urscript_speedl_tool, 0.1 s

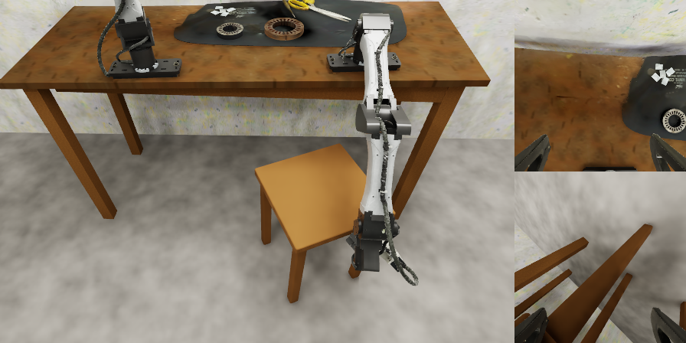R 327 879 526, 42 82 39, -74 55 -38, 93. L -379 227 1146, 1 89 46, 100 -3 4, 93. Camera 539, -2 75 67, 100 2 0

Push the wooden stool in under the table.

speedl(in_tool([0.032, 0.065, -0.029, -0.28, 0.13, -0.04]), a=5) # right
rq_move(1) # right
speedl(in_tool([0.000, 0.000, 0.000, 0.00, 0.00, 0.00]), a=5) # left
rq_move(0) # left
